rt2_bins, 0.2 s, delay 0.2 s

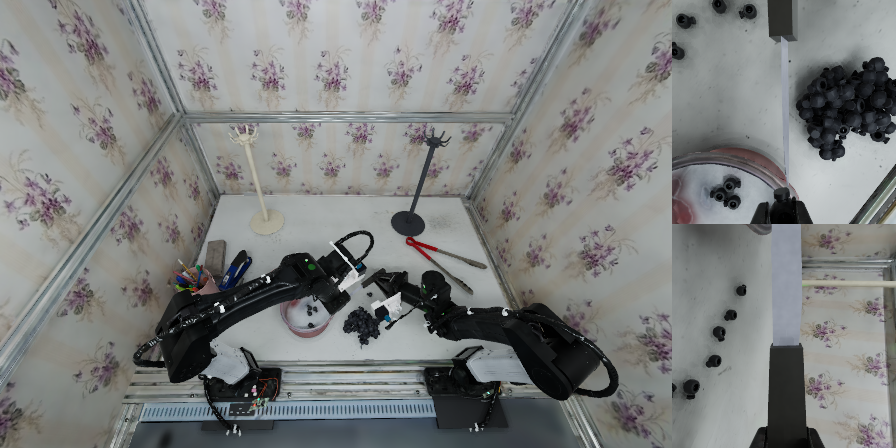R 261 -78 126, 59 77 -24, 16 18 97, 17. L 184 44 144, 20 -28 -94, -81 -58 0, 13. Camera -159 62 874, 65 -1 -76, -1 -100 1

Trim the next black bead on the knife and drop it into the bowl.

0 128 128 128 128 128 128 255 137 154 111 124 125 129 229
